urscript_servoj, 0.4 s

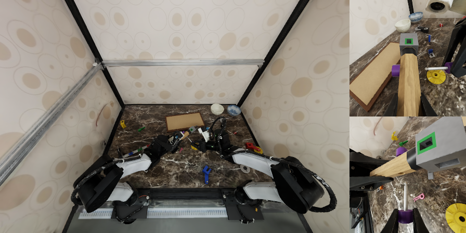R joints 26 80 30 18 -38 20, 273 -59 127, 33 85 -41, 59 -53 -61, 17. L joints -40 84 28 33 6 18, 298 30 140, 64 -68 -36, -77 -59 -24, 28. Camera -55 64 799, 63 -1 -77, -1 -100 0
servoj([0.4472, 1.4003, 0.5217, 0.3124, -0.6719, 0.3471]) # right
rq_move(209) # right
servoj([-0.7018, 1.4594, 0.4952, 0.5828, 0.1081, 0.3130]) # left
rq_move(181) # left

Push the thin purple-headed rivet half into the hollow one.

servoj([0.4578, 1.3988, 0.5196, 0.3327, -0.6646, 0.3587]) # right
rq_move(255) # right
servoj([-0.6998, 1.4582, 0.4928, 0.5788, 0.1141, 0.3138]) # left
rq_move(255) # left
